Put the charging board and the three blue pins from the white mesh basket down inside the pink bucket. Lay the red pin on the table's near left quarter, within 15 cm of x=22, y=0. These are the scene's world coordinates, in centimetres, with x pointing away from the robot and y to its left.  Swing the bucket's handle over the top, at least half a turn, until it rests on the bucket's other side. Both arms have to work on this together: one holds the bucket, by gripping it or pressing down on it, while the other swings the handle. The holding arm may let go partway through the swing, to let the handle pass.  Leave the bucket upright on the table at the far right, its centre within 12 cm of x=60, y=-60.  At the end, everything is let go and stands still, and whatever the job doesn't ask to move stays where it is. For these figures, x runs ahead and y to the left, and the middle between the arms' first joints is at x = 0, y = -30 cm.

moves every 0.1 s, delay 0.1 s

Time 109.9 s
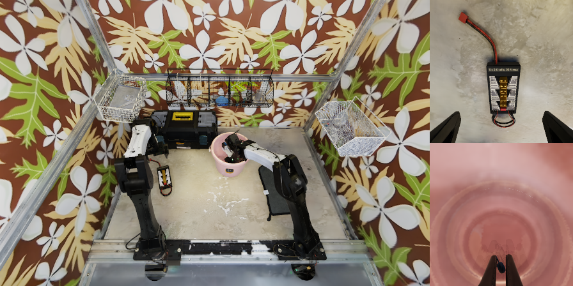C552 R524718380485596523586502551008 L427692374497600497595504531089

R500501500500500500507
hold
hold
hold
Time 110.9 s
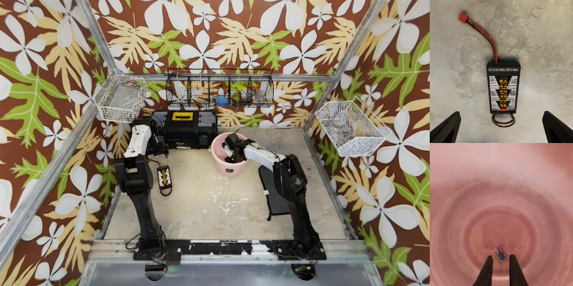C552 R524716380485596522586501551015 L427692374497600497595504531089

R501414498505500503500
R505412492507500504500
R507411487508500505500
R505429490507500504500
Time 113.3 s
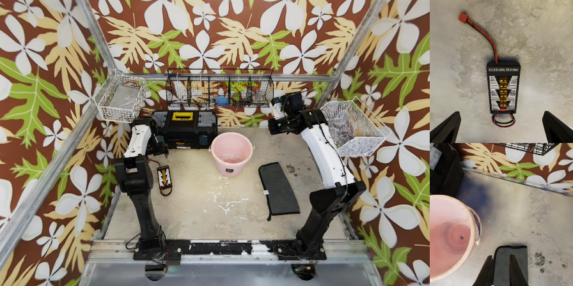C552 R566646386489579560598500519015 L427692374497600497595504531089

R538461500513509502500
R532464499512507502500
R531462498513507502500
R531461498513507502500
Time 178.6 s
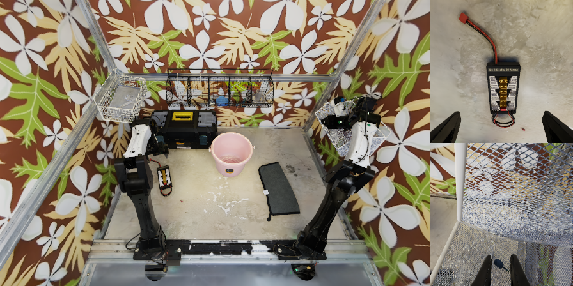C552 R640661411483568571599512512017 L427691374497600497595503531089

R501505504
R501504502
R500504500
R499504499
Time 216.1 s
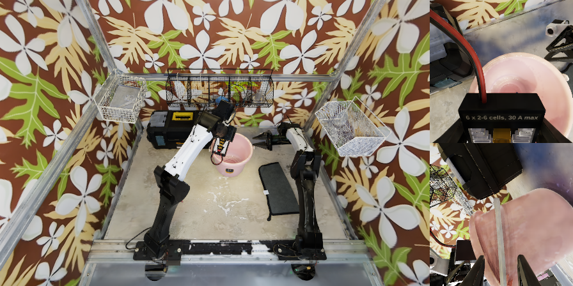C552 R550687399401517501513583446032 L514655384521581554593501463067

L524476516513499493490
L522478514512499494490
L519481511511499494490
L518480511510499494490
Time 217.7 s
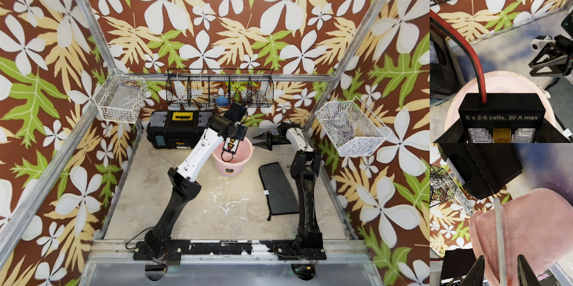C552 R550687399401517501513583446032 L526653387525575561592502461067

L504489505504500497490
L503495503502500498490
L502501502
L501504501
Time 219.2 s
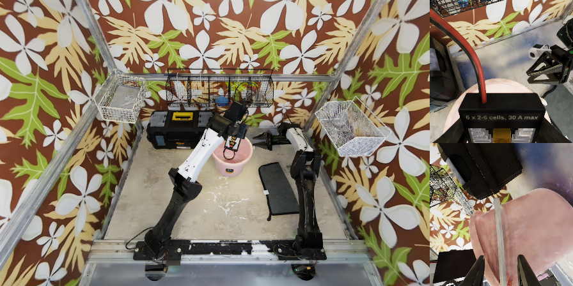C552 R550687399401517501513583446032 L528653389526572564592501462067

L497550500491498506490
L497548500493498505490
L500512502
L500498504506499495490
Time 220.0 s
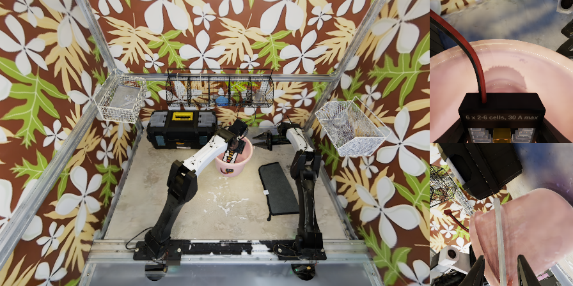C552 R550687399401517501513583446032 L527685388517584552592505462067

L501511504506499496490
L500513503505499496490
L499506504505499496490
L499501504505499496490
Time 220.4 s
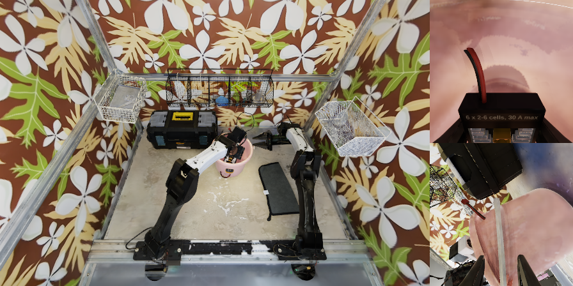C552 R550687399401517501513583446032 L527695388517584552592505462067

L500499504505499496490
L499498502505499497490
L498497501504499497490
L497496501503499498490
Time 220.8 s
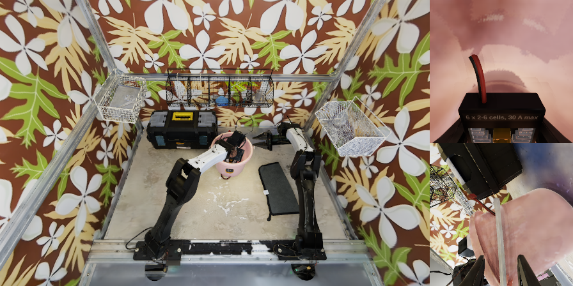C552 R550687399401517501513583446032 L528701388518582554592504462067

L497494501503499498490
L497494501503499498490
L496498499
L496499499
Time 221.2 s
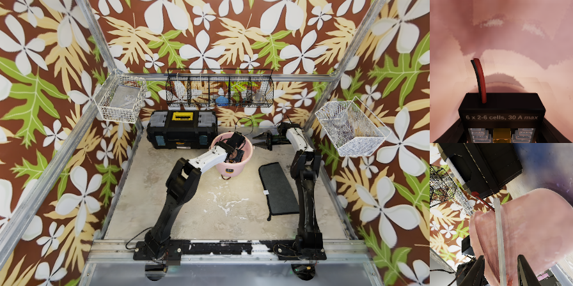C552 R550687399401517501513583446032 L528702389519581555592504462067

L496498499
L496495500
L495495499
L495494499
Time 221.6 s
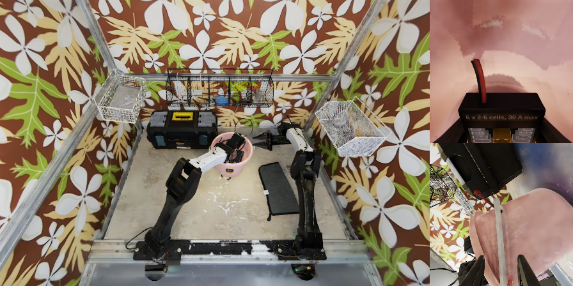C552 R550687399401517501513583446032 L528704389520581555592503462067

L495495498
L495495498
L495495498
L495495498
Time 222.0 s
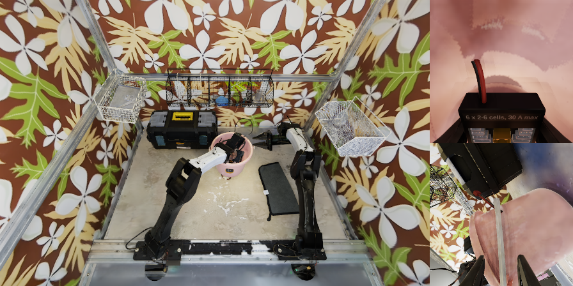C552 R550687399401517501513583446032 L528703389520581556592503462067

L496495498
L497496498
L498496499
L499496499
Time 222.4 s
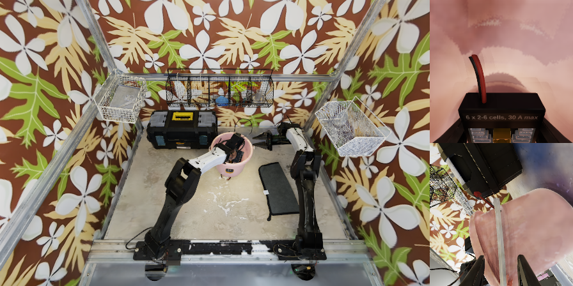C552 R550687399401517501513583446032 L528703388520581556593504462067

L499496499
L499498500
L500499500
hold
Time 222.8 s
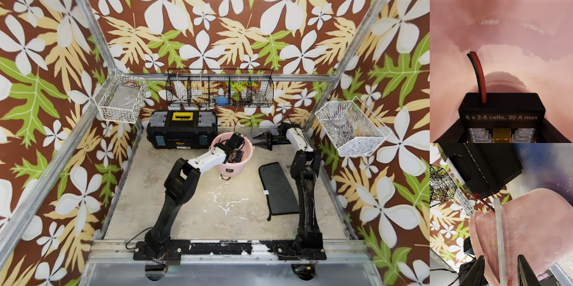C552 R550687399401517501513583446032 L527702388520580556593504462067

hold
hold
hold
L501500501500500500514
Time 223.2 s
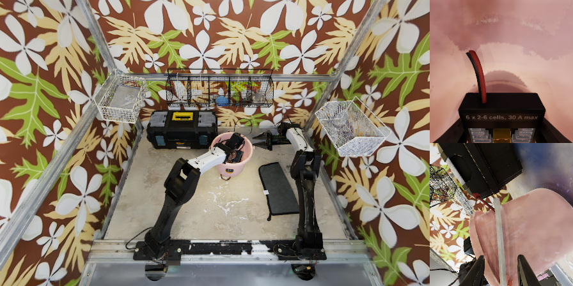C552 R550687399401517501513583446032 L527702388520581556593504462067

L501500501500500500513
L501500501500500500510
hold
hold
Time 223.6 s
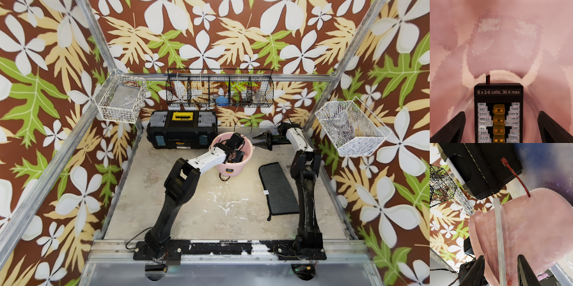C552 R550687399401517501513583446032 L527702388520581556593504462078

hold
hold
L499502499
L498492495
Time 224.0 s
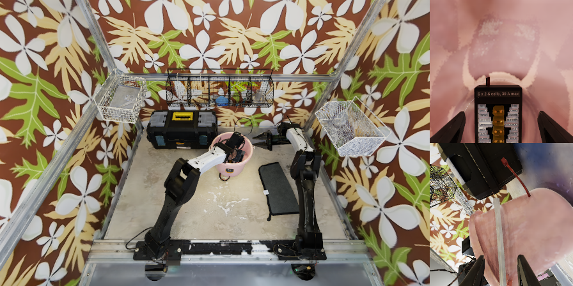C552 R550687399401517501513583446032 L528701388520580556593503462078

L496481492
L496459492
L498439495
L499424497
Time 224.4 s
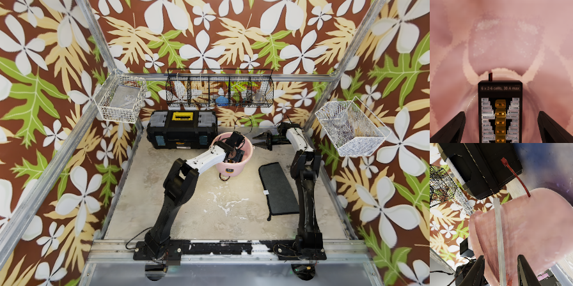C552 R550687399401517501513583446032 L527696388519581555593504462078

L497423495
L493440488497502504500
L491460483495505509500
L491497476492512517500
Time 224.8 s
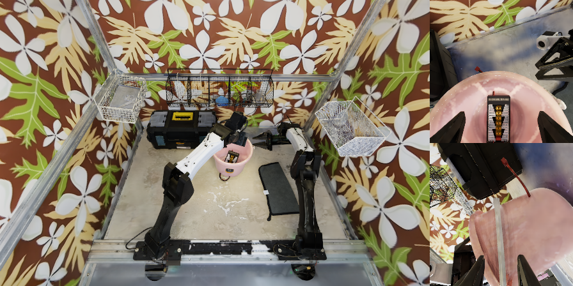C552 R550687399401517501513583446032 L528662390525573564593501463078

L493525473490518523500
L495539470490522527500
L498533471493524526500
L500524473495526523500
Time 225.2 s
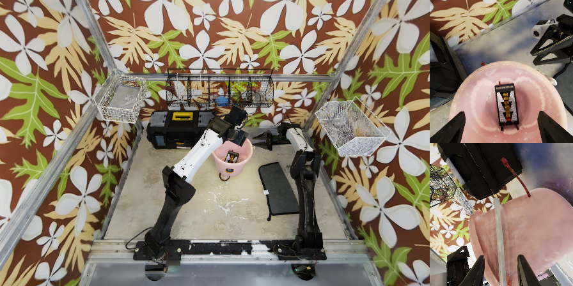C552 R550687399401517501513583446032 L525658383522578559586513451078

L500519474496526522500
L498515476497525519483
L499511477497523517483
L499508478497522515469
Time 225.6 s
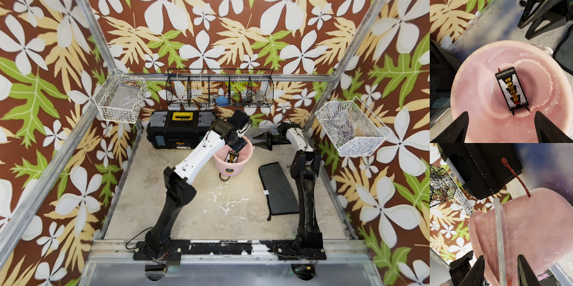C552 R550687399401517501513583446032 L523662377518583553569527433067

L499506477497521514478
L498505476497523514488
L498505474497525514500
L496506472497526515500
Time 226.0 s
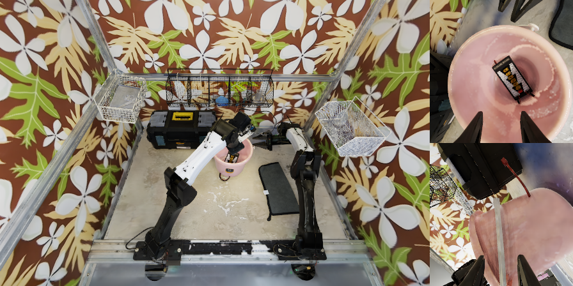C552 R550687399401517501513583446032 L522663372515586548551535421041

L495508470496527516500
L495512470495527516500
L495516471494528517500
L495518472493526516500
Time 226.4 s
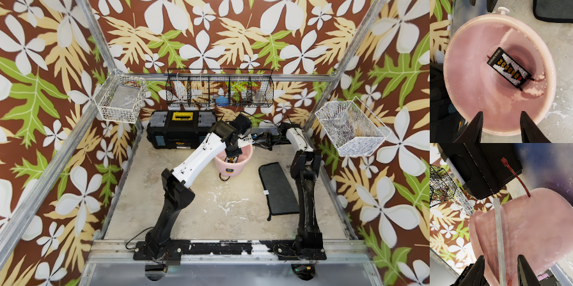C552 R550687399401517501513583446032 L519663365514589544526540412041

L495517474493523514500
L496515476493520511500
L497512480494515508500
L498510482494513507500
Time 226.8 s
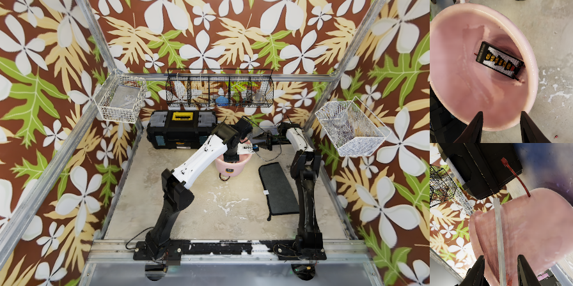C552 R550687399401517501513583446032 L517666361510592539503539408041

L498510483494513506500
L498511482493513507500
L497512481493513507500
L498511481493513507500
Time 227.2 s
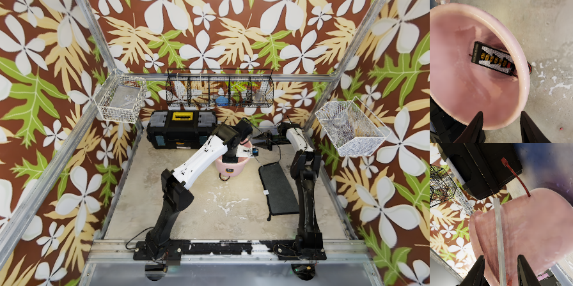C552 R550687399401517501513583446032 L515667359508593536492537407041

L499510483494510505500
L499509486494507503500
L500508488494505502500
L500507489495504501500
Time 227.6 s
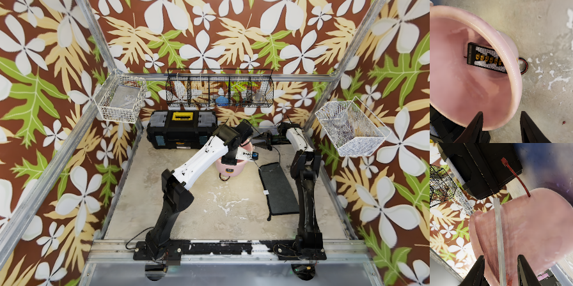C552 R550687399401517501513583446032 L515668357507594534484535408041

L500507489495503501500
L500506490495503501500
L501505492496502501500
L501504493497502501500
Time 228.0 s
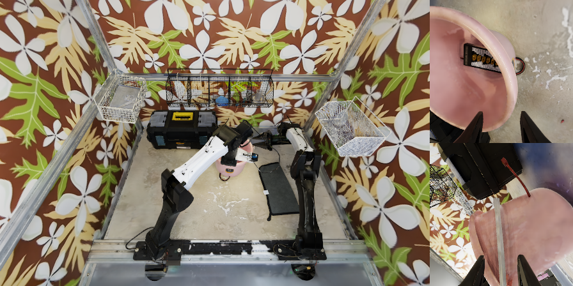C552 R550687399401517501513583446032 L515669356507594532482533407041

L501503495
L500502498
hold
hold
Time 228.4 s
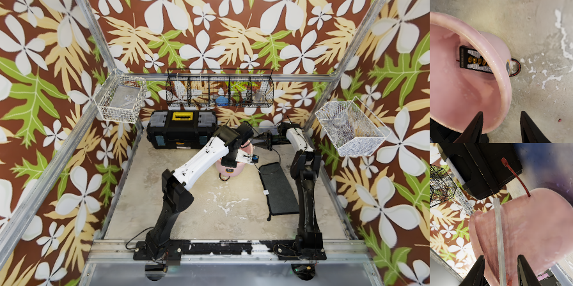C552 R550687399401517501513583446032 L515669354507595530481531407041

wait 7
L501510503499499501500
L501517504
L502519504498499502500
L503520505
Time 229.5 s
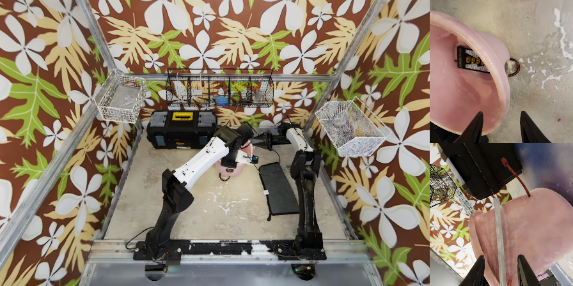C552 R550687399401517501513583446032 L515671354506596528480529406041

L504516507499499501500
L504520507
L502522506498499502500
L502523506498499502500
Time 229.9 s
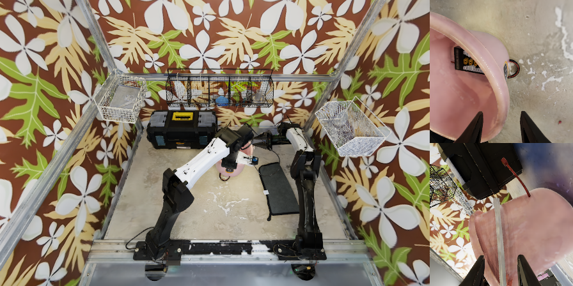C552 R550687399401517501513583446032 L515673355506596528480529406041

L502522507
L502521507
L501522507
L501518507
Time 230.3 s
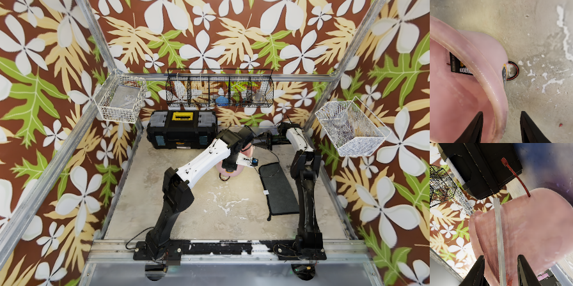C552 R550687399401517501513583446032 L516677355505596527480528406041

L501513507
L501510506
L500510506
L500510505
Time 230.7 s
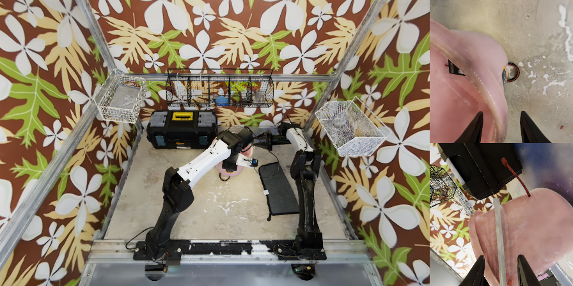C552 R550687399401517501513583446032 L516678355505596527480528406041

L499510505
L499510504
L499509502498500501460
L500505500499500501460
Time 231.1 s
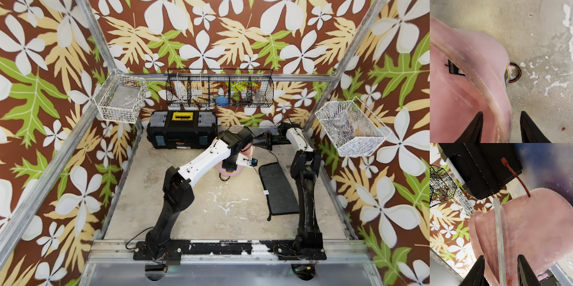C552 R550687399401517501513583446032 L516680357504596527481527406029

L501502500500500500482
L501500499500500500485
L501500500500500500485
L501500500500500500485
